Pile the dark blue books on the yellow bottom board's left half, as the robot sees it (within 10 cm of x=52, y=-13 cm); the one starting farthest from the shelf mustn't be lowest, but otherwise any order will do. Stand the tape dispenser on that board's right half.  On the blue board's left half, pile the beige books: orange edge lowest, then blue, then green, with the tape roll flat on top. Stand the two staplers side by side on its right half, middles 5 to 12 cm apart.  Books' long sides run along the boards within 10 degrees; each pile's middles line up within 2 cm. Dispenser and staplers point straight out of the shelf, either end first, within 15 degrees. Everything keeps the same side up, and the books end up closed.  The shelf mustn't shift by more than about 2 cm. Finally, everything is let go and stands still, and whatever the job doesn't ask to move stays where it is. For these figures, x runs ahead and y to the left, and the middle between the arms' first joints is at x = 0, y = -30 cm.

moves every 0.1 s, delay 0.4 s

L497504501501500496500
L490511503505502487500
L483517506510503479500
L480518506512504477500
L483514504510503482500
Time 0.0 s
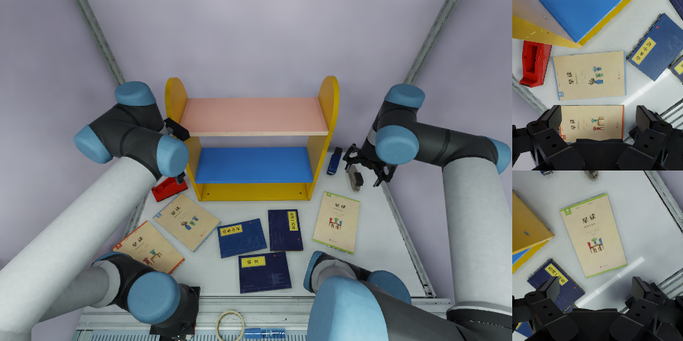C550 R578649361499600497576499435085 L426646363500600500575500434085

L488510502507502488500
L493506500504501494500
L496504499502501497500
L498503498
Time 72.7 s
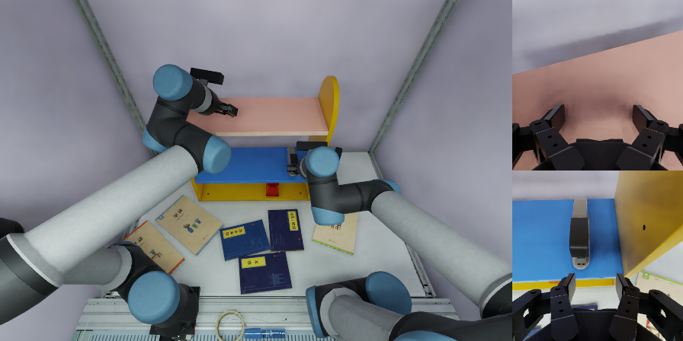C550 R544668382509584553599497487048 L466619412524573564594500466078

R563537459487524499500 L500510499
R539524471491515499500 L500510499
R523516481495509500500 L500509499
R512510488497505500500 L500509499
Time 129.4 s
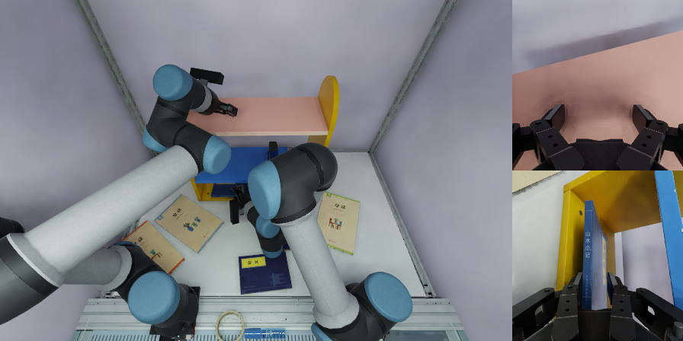C550 R468711391453545575500414552032 L466619412524573564594500466078

R500500476 L500510498
R500499476 L500510498
R494500482 L500510498
R488501488 L500510498
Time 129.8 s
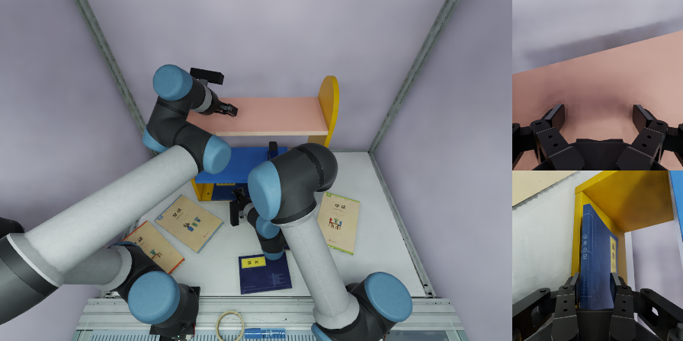C550 R469713387453549573500417556035 L466619412524573564594500466078

R485502493 L500510498
R487502502 L500510498
R491502510 L500510498
R494502516 L500510498
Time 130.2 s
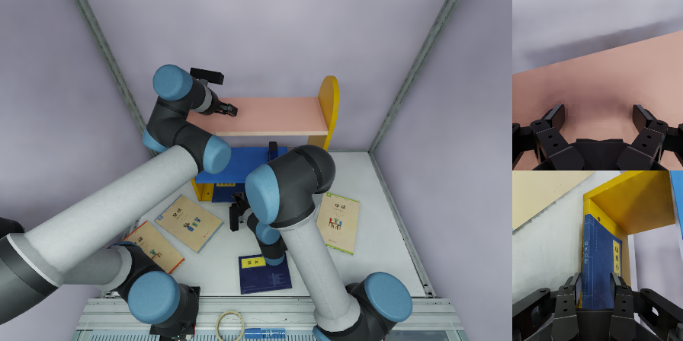C550 R468713383453549573500417556035 L466619412524573564594500466078

R497502520 L500510498
R498502522 L500510498
R499501524 L500510498
R500501524 L500510498
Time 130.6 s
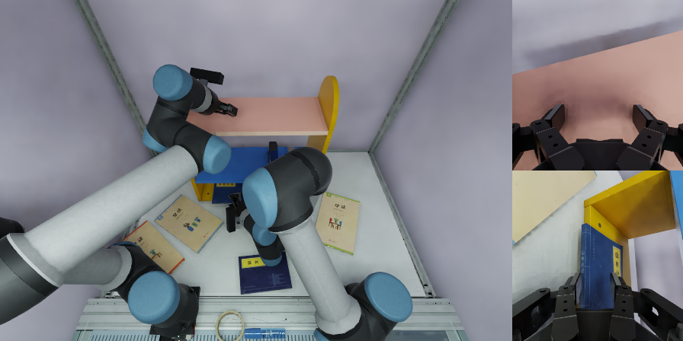C550 R465713383453548573501417555035 L466619412524573564594500466078

R500501518 L500510498
R500501512 L500510498
R500497500 L500510498
R500492489 L500510498
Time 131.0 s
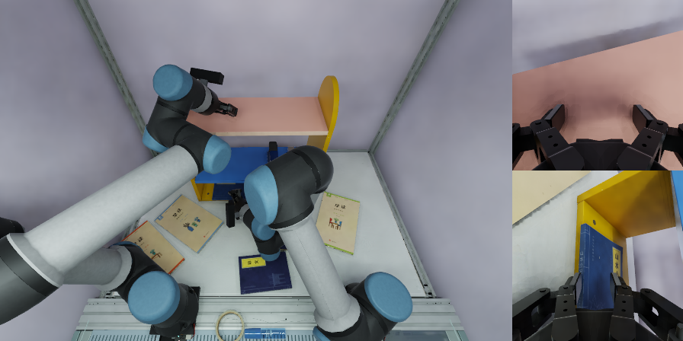C550 R465714389453548573501417555035 L466619412524573564594500466078

R500472475499500499527 L500510498
R500454462500500500527 L500510498
R500457466500500500527 L500510498
R500467473500500500527 L500510498
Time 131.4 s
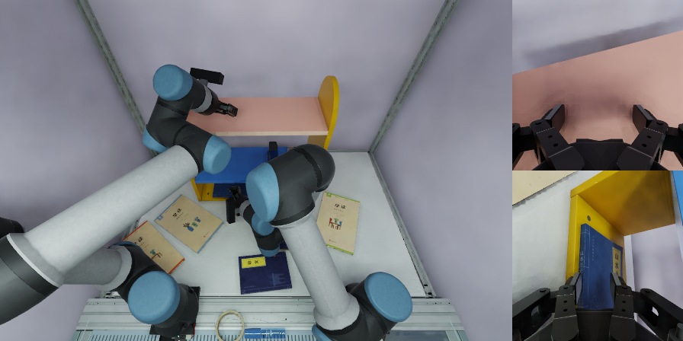C550 R465713391453549573501417556035 L466619412524573564594500466078

R500480483500500500519 L500510498
R500489490500500500505 L500510498
R500494494 L500510498
R500497495 L500510498
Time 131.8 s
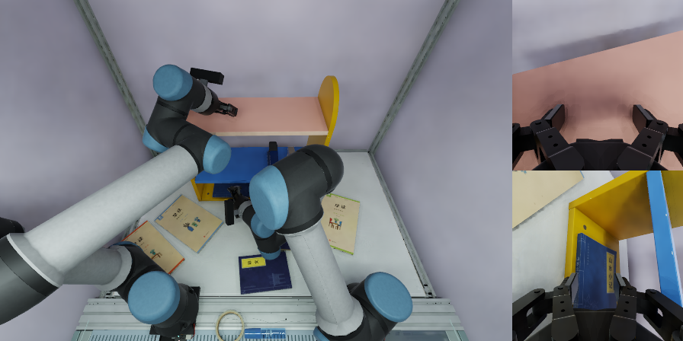C550 R465705384453549573500417556057 L466619412524573564594500466078

R500498496 L500510498
R500499498 L500510498
L500510498
L500510498
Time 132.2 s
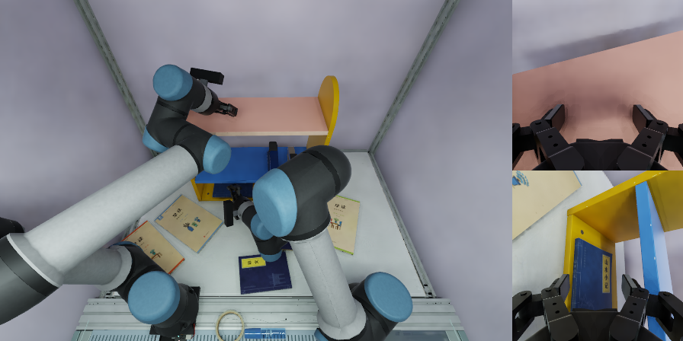C550 R465702382453549573500417556062 L466619412524573564594500466078

L500510498
L500510498
R504501500499499497500 L500510498
R514501497499498491500 L500510498
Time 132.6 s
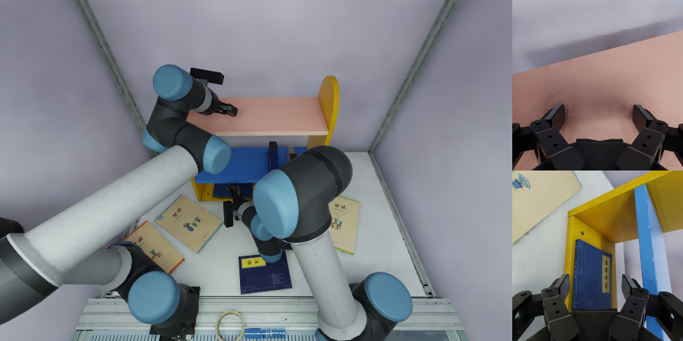C550 R465702382453549573500417556062 L466619412524573564594500466078

R529502492498495483500 L500510498
R545503485496492474500 L500510498
R559506477494489467500 L500510498
R568509468492487463500 L500510498
R571512461491485464500 L500510498
R566513460491485467500 L500510498
R553511465492488475500 L500510498
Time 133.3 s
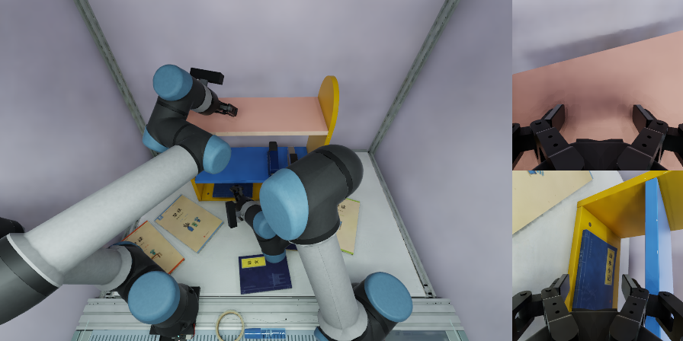C550 R472702379458557570485419557062 L466619412524573564594500466078

R536508475495491483500 L500510498
R522505485497495490500 L500510498
R512503492498497495500 L500510498
R506502496 L500510498
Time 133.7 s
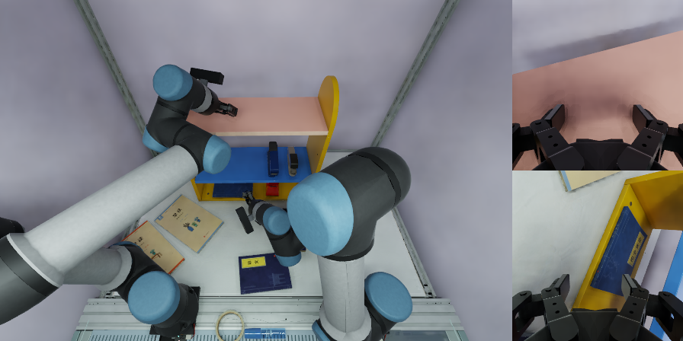C550 R488705371469573561456432559062 L466619412524573564594500466078

R503501499 L500510498
L500510498
L500510498
L500510498
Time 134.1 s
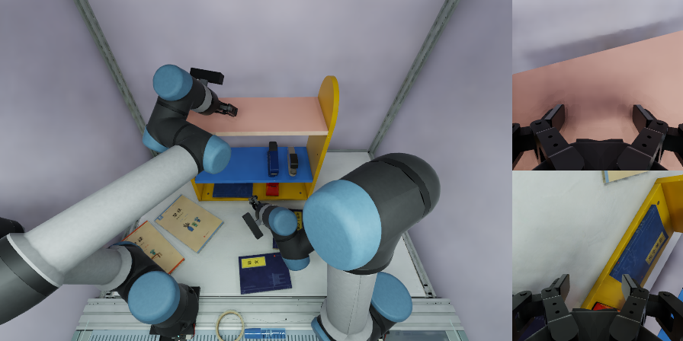C550 R493706367473577558448438559062 L466619412524573564594500466078

L500510498
R502500500 L500510498
R507501501499498497500 L500510498
R515502502498496494500 L500510498
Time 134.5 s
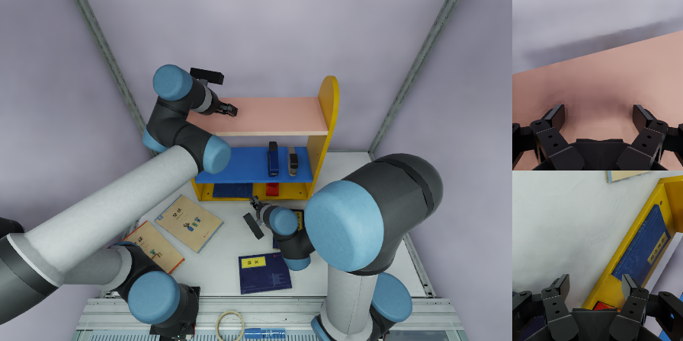C550 R493706367473577557448438559062 L466619412524573564594500466078

R525503502495493490500 L500510498
R535505501493490486500 L500510498
R545507499490487483500 L500510498
R553508495488485482500 L500510498
R558508490486482482500 L500510498
R561509484484480483500 L500510498
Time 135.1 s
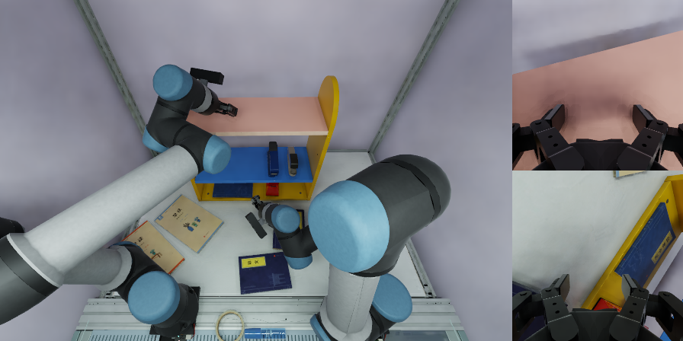C550 R498707367476580554442443558062 L466619412524573564594500466078

R562509477483478485500 L500510498
R560508470482477487500 L500510498
R557508464481476490500 L500510498
R551507460481477494500 L500510498
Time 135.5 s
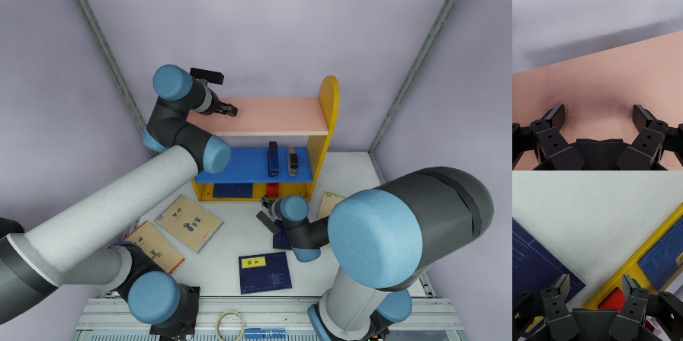C550 R510709366482589543427459555062 L466619412524573564594500466078

R545506458482477497500 L500510498
R537504458484479500500 L500510498
R530503460486481502500 L500510498
R523502464489484503500 L500510498
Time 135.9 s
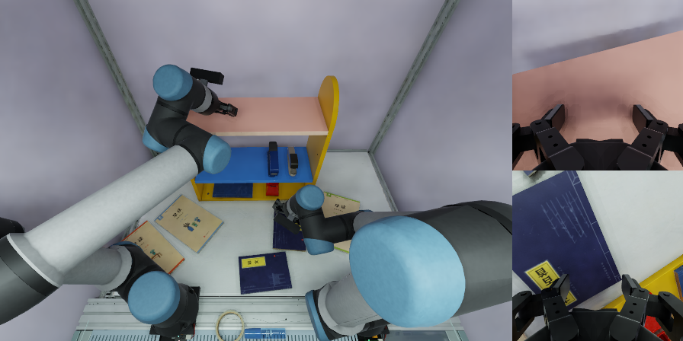C550 R525711359486596526414475544062 L466619412524573564594500466078

R516502470491487504500 L500510498
R511501477494491503500 L500510498
R506501485496494502500 L500510498
R503501491498497501500 L500510498
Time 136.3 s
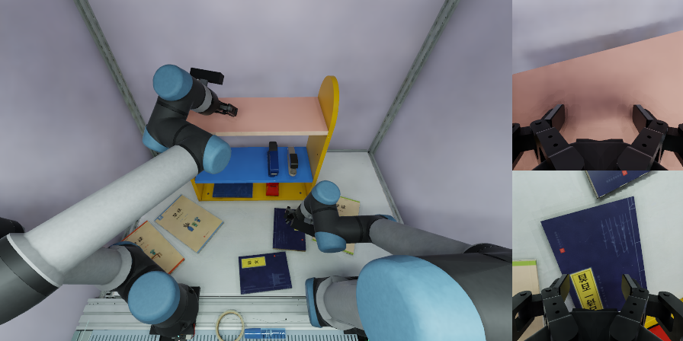C550 R534712349483598510407480532062 L466619412524573564594500466078

R502501495 L500510498
R501501498 L500510498
L500510498
L500510498
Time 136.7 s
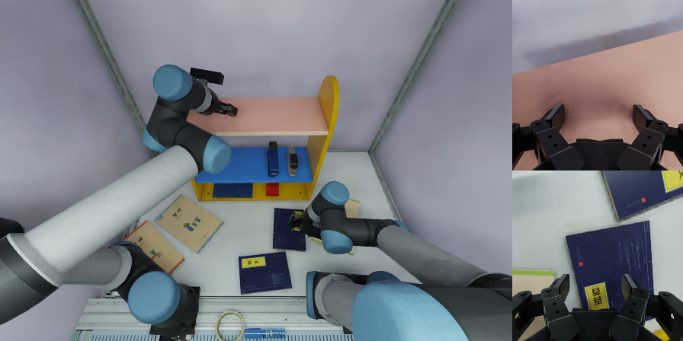C550 R536712344480598504406480526062 L466619412524573564594500466078

L500510498
L500510498
L500510498
R499506500 L500510498
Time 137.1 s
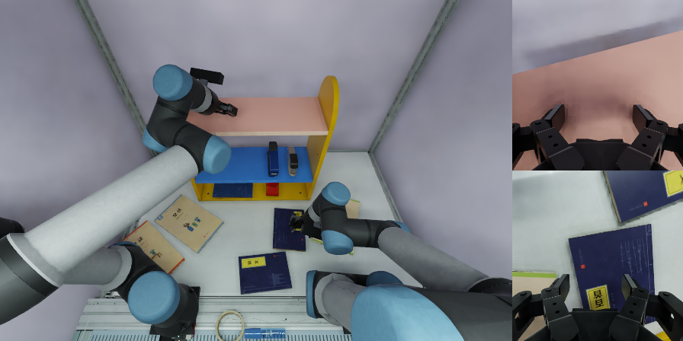C550 R537712344480598503406479526062 L466619412524573564594500466078

R499512499 L500510498
R499517499 L500510498
R499515499 L500510498
R499517499 L500510498
R499519499 L500510498
R499515500 L500510498
R499514500 L500510498
R500511500 L500510498
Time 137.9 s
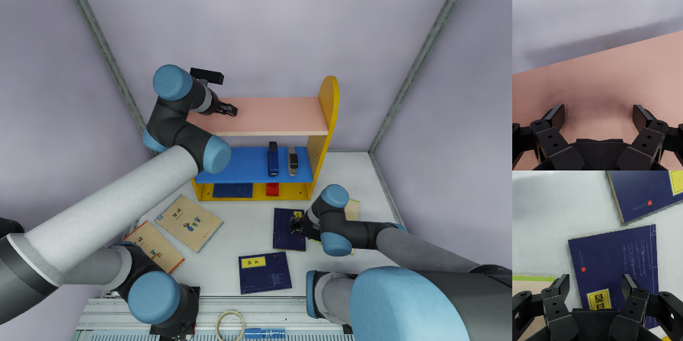C550 R536716344480598503406479526062 L466619412524573564594500466078

R500510500 L500510498
R500508500 L500510498
R497506500 L500510498
R495504501 L500510498
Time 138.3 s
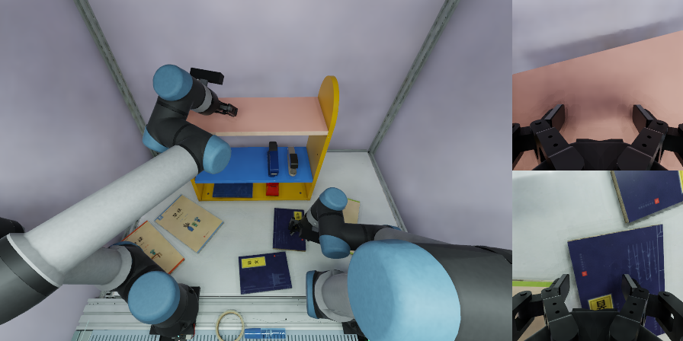C550 R536719343480598503406479526062 L466619412524573564594500466078

R490502501500502500500 L500510498
R485501501500504500500 L500510498
R481500502500507500500 L500510498
R479500503500509500500 L500510498
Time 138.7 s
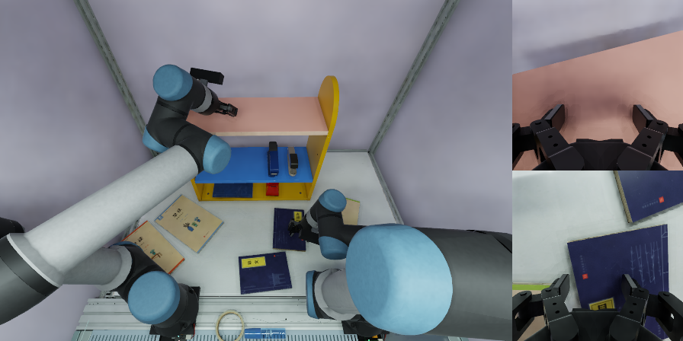C550 R536721343480598503406479526062 L466619412524573564594500466078

R478499503500512500500 L500510498
R477499504500514500500 L500510498
R477499504500515500500 L500510498
R477499504500516500500 L500510498
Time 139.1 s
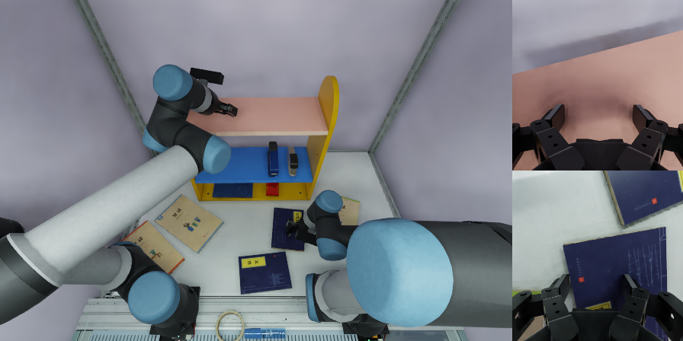C550 R532722343480598504407480529062 L466619412524573564594500466078

R478499504501516500500 L500510498
R478499504501516500500 L500510498
R478499504501516500500 L500510498
R478499504501516500500 L500510498
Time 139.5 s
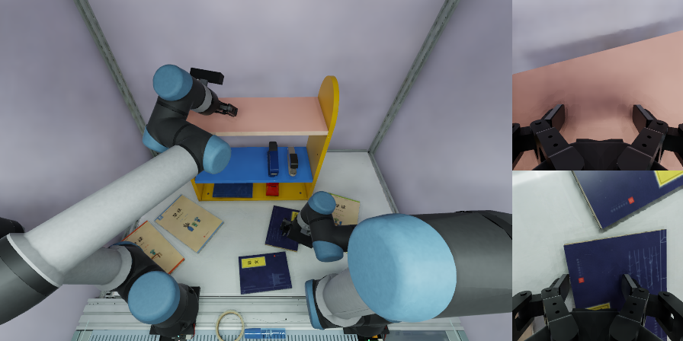C550 R527722343480598505411480540062 L466619412524573564594500466078

R478498504501516500500 L500510498
R477498504501516500500 L500510498
R477498505501516500500 L500510498
R477499505500517500500 L500510498
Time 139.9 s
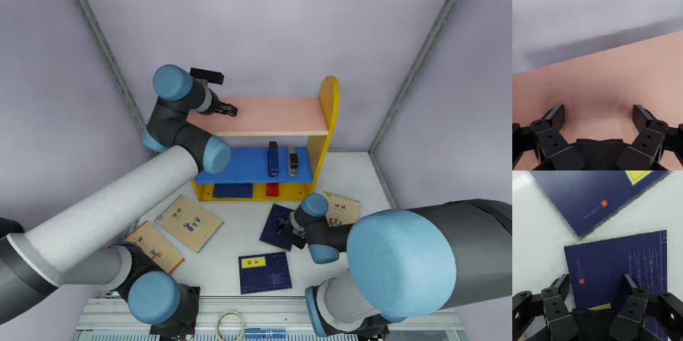C550 R522722344481598508417480552062 L466619412524573564594500466078

R478499506500517500500 L500510498
R478499506500517500500 L500510498
R478499506501516500500 L500510498
R478499507501516500500 L500510498
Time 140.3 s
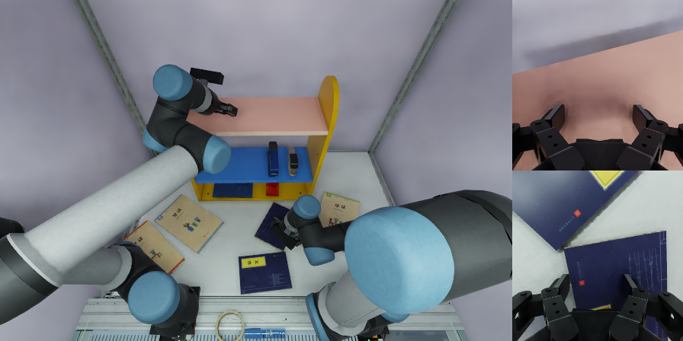C550 R517722344483598511425480562062 L466619412524573564594500466078

R478499507501516500500 L500510498
R478499508501516500500 L500510498
R478498508501517500500 L500510498
R478498509501517500500 L500510498
